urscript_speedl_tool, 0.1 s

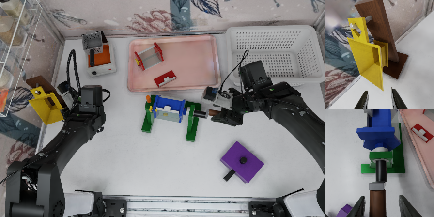R 112 745 308, -61 78 13, 22 1 98, 49. L -404 763 346, -78 47 41, 59 34 74, 32. Camera 905, -8 91 40, 100 8 0

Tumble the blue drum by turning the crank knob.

speedl(in_tool([0.000, 0.003, 0.002, 0.00, 0.00, 0.00]), a=5) # right
rq_move(121) # right
speedl(in_tool([0.000, 0.000, 0.000, 0.00, 0.00, 0.00]), a=5) # left
rq_move(168) # left
